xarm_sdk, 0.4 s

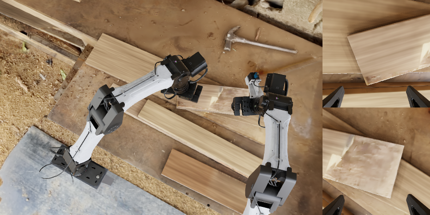R 485 -144 90, 19 30 -93, 56 -82 -15, 95. L 412 81 91, 9 -14 -99, 13 -98 16, 95. Camera 24 -32 1144, 28 15 -95, 47 -88 0
right.set_servo_cartesian([484.6, -143.9, 90.4, -170.9, -19.1, 31.5])
right.set_gripper_position(850)
left.set_servo_cartesian([412.3, 80.8, 91.4, 171.1, -4.2, 8.2])
left.set_gripper_position(850)

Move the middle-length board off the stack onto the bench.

right.set_servo_cartesian([488.1, -139.0, 91.3, -170.5, -20.9, 32.7])
left.set_servo_cartesian([413.0, 79.4, 90.4, 172.0, -5.4, 7.5])
